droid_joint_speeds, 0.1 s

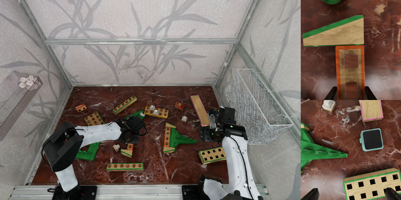R joints -14 59 52 -59 -5 -12, 230 -347 171, 43 -1 -90, -1 -100 1, 82. L joints -48 105 64 -36 -15 -43, 275 58 45, 34 0 -94, -7 -100 -3, 32. Camera -130 -57 876, 64 0 -77, 0 -100 -1

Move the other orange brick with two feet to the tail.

[0.00, 0.00, 0.00, 0.00, 0.00, 0.00, 0.12, 0.00, -0.02, -0.03, 0.03, -0.02, 0.03, 1.00]
